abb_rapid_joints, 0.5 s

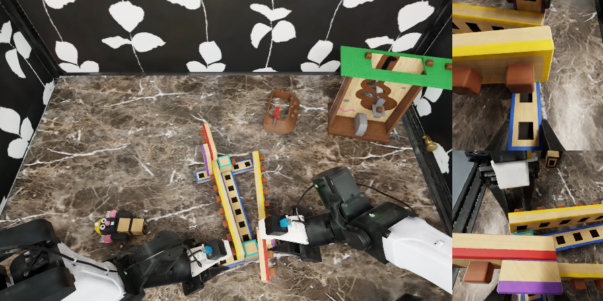R joints 29 71 30 -23 -42 -54, 164 -86 86, -3 75 -66, 100 4 0, 31. L joints -55 94 9 51 15 12, 138 23 13, 23 -80 -56, -96 -27 0, 31. Camera 1 5 712, 53 1 -85, 0 -100 -1
T_ROB_R: MoveAbsJ [28.6,71.0,30.3,-22.8,-42.1,-54.1], vmax, fine, tool0;
T_ROB_R: g_MoveTo 30.8;
T_ROB_L: MoveAbsJ [-55.1,94.4,8.6,50.6,15.5,11.6], vmax, fine, tool0;
T_ROB_L: g_MoveTo 31.0;

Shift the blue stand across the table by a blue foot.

T_ROB_R: MoveAbsJ [28.7,69.1,28.7,-20.3,-41.8,-54.0], vmax, fine, tool0;
T_ROB_R: g_MoveTo 0.0;
T_ROB_L: MoveAbsJ [-55.4,94.1,9.0,53.3,17.7,12.4], vmax, fine, tool0;
T_ROB_L: g_MoveTo 0.0;
